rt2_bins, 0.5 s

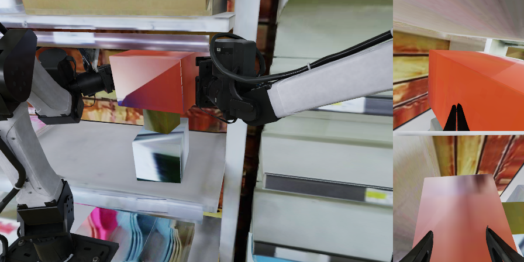R 330 82 257, 88 47 -3, -3 -1 -100, 63. L 355 281 254, 68 -72 17, -74 -66 15, 0. Camera -269 -45 413, 87 21 -45, 23 -97 0

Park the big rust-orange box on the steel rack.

0 91 96 118 128 128 116 84 109 92 122 132 123 111 255
